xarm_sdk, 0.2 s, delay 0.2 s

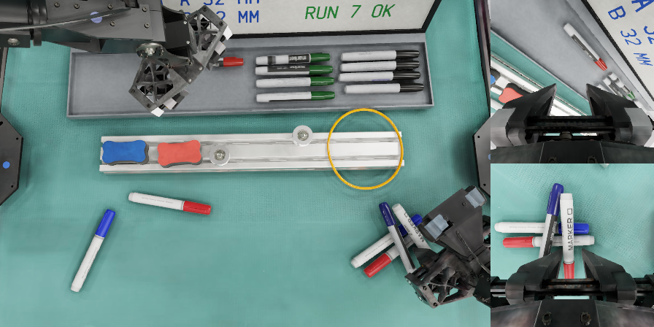R -134 -286 19, 27 16 -95, 58 -81 3, 29. L 119 81 105, 17 -9 -98, 71 -68 19, 45. Camera -130 1 681, 20 0 -98, 0 -100 -1
right.set_servo_cartesian([-134.2, -286.5, 18.6, 178.5, -18.4, 36.2])
right.set_gripper_position(370)
left.set_servo_cartesian([119.1, 80.8, 104.7, 169.2, -2.7, 47.1])
left.set_gripper_position(578)

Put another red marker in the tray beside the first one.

right.set_servo_cartesian([-138.5, -283.8, 21.4, 179.0, -18.1, 36.0])
right.set_gripper_position(0)
left.set_servo_cartesian([92.6, 91.8, 99.9, 171.6, -2.8, 28.5])
left.set_gripper_position(587)
